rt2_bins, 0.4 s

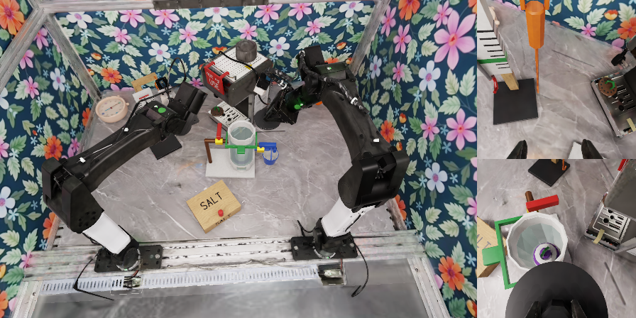R 329 -146 278, 22 62 -75, 94 -35 -2, 20. L 375 133 249, 75 22 -63, 36 -93 10, 41. Camera -188 -35 875, 53 -2 -85, -5 -100 -1

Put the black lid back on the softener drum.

0 125 163 119 127 131 131 239 124 123 121 114 153 115 135
